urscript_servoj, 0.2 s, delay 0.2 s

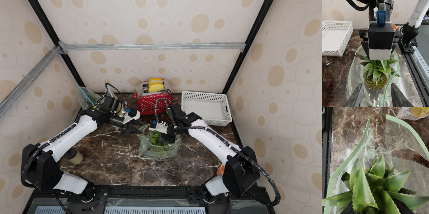R joints 34 84 68 -50 -27 -44, 242 -61 186, 5 59 -81, 99 -11 -2, 44. L joints -24 86 70 -41 57 51, 257 36 254, -7 -89 -45, -100 8 1, 43. Camera -121 -71 878, 64 1 -77, 1 -100 -1
servoj([0.5862, 1.4592, 1.1867, -0.8640, -0.4669, -0.7727]) # right
rq_move(136) # right
servoj([-0.4163, 1.5000, 1.2302, -0.7242, 0.9926, 0.8896]) # left
rq_move(137) # left

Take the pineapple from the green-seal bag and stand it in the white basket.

servoj([0.5838, 1.4713, 1.3922, -1.0509, -0.4686, -0.7612]) # right
rq_move(255) # right
servoj([-0.4061, 1.5084, 1.1792, -0.6663, 1.0107, 0.9157]) # left
rq_move(133) # left
